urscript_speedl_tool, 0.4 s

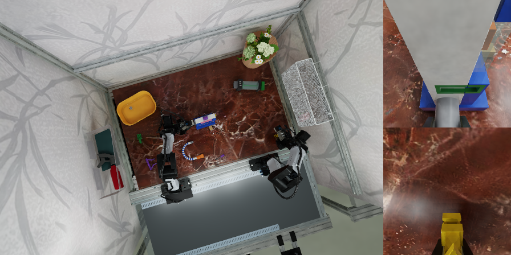R 572 1345 -9, -11 97 22, 88 0 47, 15. L -4 1336 90, 83 50 26, 30 -1 -95, 22. Camera 1378, 0 100 5, 100 0 0

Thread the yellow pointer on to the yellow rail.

speedl(in_tool([0.007, 0.000, -0.030, -0.01, 0.00, 0.00]), a=5) # right
rq_move(230) # right
speedl(in_tool([-0.001, 0.000, 0.000, -0.01, -0.01, 0.01]), a=5) # left
rq_move(156) # left
